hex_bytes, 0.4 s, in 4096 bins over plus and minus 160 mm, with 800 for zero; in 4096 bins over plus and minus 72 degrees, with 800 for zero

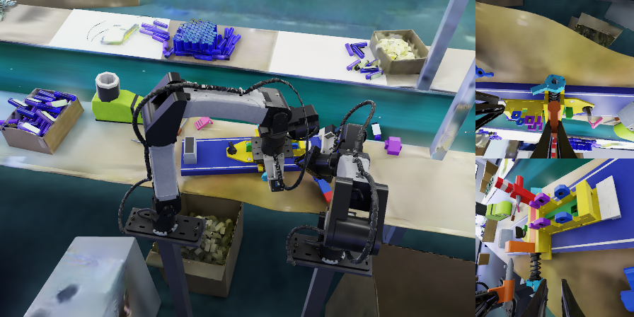R 174 883 777, -56 59 58, 73 68 1, 18. L 85 846 754, -1 95 32, -100 2 -9, 7. Camera 970, 0 74 67, 100 0 0

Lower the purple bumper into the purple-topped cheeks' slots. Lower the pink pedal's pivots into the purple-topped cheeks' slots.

8007FF8017FF7F97F9CF08047FE7FD7FE8097FEFFF
